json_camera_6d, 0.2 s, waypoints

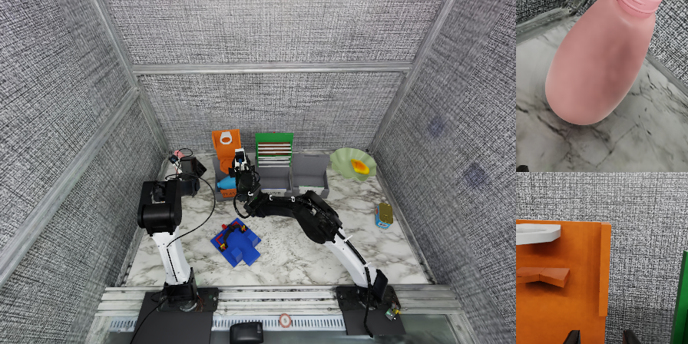R -72 -74 882, -12 -88 46, 99 -11 5, 25. L -328 -2 1028, -34 -23 91, 73 -68 9, 93. Camera 856, -2 -66 -75
{"right": {"position": [-0.072, -0.074, 0.882], "rotation": [-0.008, -0.463, -0.886, 0.993, -0.107, 0.047], "gripper": 0.025}, "left": {"position": [-0.328, -0.002, 1.028], "rotation": [-0.597, -0.696, -0.398, 0.729, -0.679, 0.093], "gripper": 0.093}}

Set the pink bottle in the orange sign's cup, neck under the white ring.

{"right": {"position": [-0.073, -0.071, 0.884], "rotation": [-0.017, -0.465, -0.885, 0.993, -0.112, 0.040], "gripper": 0.026}, "left": {"position": [-0.345, -0.016, 1.040], "rotation": [-0.387, -0.705, -0.595, 0.804, -0.574, 0.157], "gripper": 0.093}}
